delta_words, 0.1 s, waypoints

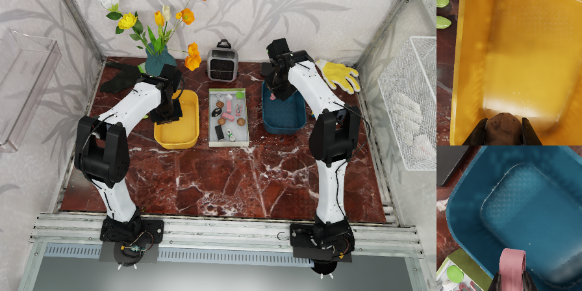R 222 773 614, 9 94 33, 62 21 -76, 19. L -175 794 509, -8 97 22, 96 2 27, 30. Camera 891, 1 89 45, 100 -1 0

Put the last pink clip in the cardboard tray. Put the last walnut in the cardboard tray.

R left 65 up 6 near 71 tipnear 4 ccw 25 tipright 6 close 19 L right 5 up 16 near 5 tipaway 1 tipright 1 close 30
